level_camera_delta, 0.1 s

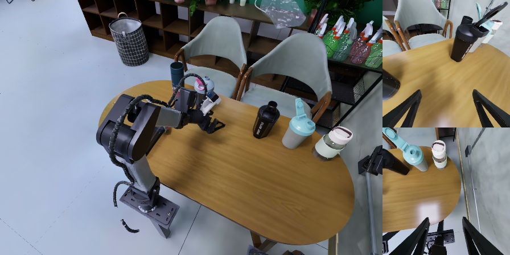R 451 403 193, 28 88 38, 83 -2 -56, 60. L 110 590 524, 83 47 30, 42 -16 -89, 92. Camera 714, 0 78 63, 100 0 0

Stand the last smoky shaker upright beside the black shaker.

R500500500500500500501 L458512482485500513501
